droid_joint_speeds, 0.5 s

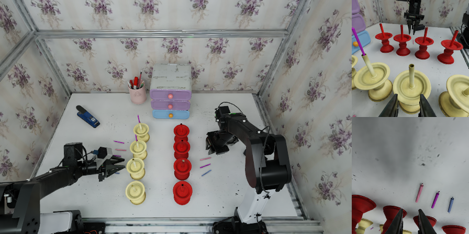R joints 6 103 69 -53 -17 77, 322 -219 54, 3 29 -96, -94 -33 -13, 22. L joints 3 73 22 3 71 48, 231 158 109, 25 -94 -25, -96 -26 1, 29. Camera -139 -54 861, 63 -1 -77, -1 -100 1

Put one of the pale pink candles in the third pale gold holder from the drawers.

[-0.05, 0.14, 0.06, -0.04, -0.06, 0.11, 0.76, 0.00, 0.00, 0.00, 0.00, 0.00, 0.00, 0.68]
